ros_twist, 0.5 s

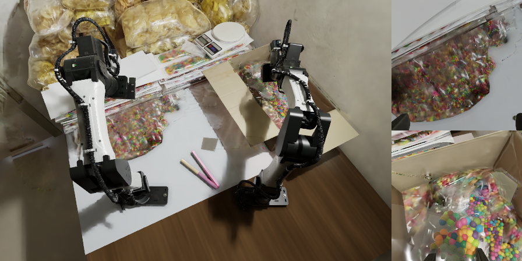R 466 -272 205, 74 9 -66, 12 -99 0, 33. L 274 276 306, 46 0 -89, 0 -100 -1, 94. Camera -198 8 896, 48 2 -88, 1 -100 -1

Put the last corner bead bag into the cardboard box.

right_twist: {linear: {x: 0.063, y: -0.188, z: -0.114}, angular: {x: -0.01, y: -0.11, z: -0.25}}
right_gripper: {position: 0.028}
left_twist: {linear: {x: 0.000, y: 0.000, z: 0.000}, angular: {x: 0.00, y: 0.00, z: 0.00}}
left_gripper: {position: 0.094}
